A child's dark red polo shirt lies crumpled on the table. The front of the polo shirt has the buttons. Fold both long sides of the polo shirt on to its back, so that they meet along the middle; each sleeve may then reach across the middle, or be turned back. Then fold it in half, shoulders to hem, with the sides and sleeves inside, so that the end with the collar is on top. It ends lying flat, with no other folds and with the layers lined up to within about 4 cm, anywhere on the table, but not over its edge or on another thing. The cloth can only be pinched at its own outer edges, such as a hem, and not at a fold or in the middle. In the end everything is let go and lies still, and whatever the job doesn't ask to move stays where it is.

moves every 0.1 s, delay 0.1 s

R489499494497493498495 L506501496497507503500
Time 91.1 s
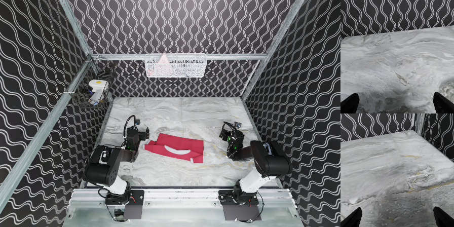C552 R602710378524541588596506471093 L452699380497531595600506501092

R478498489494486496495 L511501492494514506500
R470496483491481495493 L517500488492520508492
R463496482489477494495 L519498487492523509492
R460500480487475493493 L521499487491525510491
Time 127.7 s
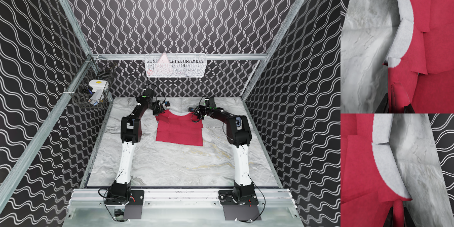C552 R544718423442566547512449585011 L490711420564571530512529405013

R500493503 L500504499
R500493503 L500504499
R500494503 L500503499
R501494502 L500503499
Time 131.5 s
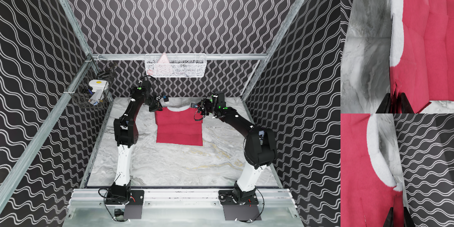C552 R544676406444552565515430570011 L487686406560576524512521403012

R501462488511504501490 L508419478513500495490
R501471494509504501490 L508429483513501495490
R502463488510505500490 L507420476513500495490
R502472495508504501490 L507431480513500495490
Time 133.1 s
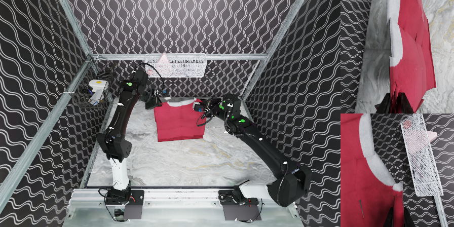C552 R543638380448529580520412544011 L488649382558573535514534407012

R505467473509506499490 L503424455519499494490
R504479482506506499490 L503438463515499495490
R505473476508506499490 L502436457516499494490
R506470473509507498490 L501433452516499494490
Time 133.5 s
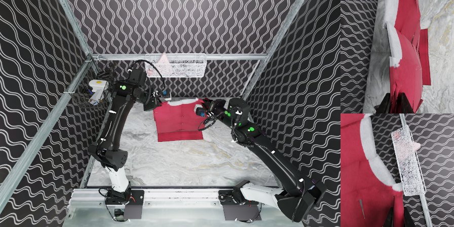C552 R542628370448520583521409536011 L489637372558570542514542410012

R504479481507506498490 L501440460515499494490
R506478479507505499490 L500440455516500494490
R507480480507505499490 L498442454517500493490
R504482478506504499490 L499444454517500493490
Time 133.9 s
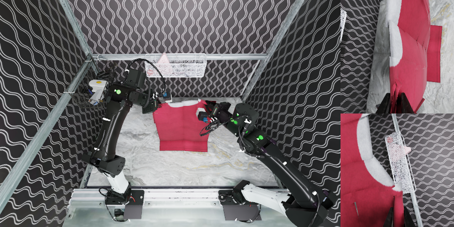C552 R543620360450515585522407529011 L489630363557568546514546413012

R504481472507503499490 L498446449517501493490
R505483470506503499490 L498449448517502493490
R505486474505503499490 L498455451516502493490
R505488473505504498490 L497456450516502493490
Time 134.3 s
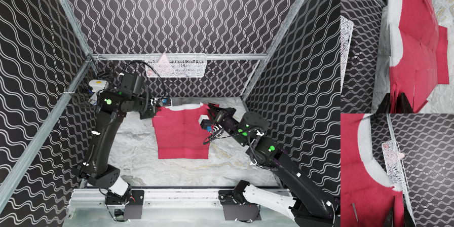C552 R542614348447509584522405523011 L490622351558565550513553416012

R505488473505504498490 L497456449516501492490
R503490476505504498490 L496457453516501492490
R506489475505505499490 L494459452517500491490
R506490473505506499490 L493460451519500491490
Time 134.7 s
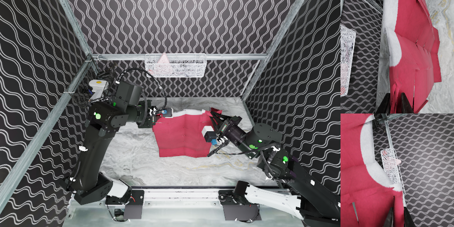C552 R542610335444504583521404519011 L491618338559562552509559420012

R505493481504506499490 L493463460517499490490
R507497481502507498490 L492461463522498488490
R508500481501507498490 L491463465525497486490
R505500485501506498490 L493465473521497486490
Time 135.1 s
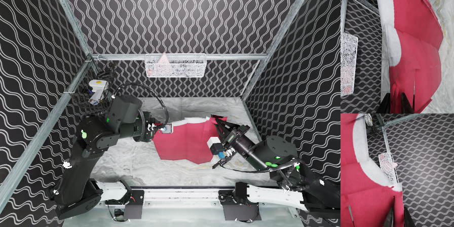C552 R543607324441500581522404516011 L491618324559559555503566425012

R505501487501506499490 L489459478522495482490
R507501490501508499490 L488457484521492481490
R504501484500506499490 L491463479520495482490
R504498492500507500490 L487461489515493481490
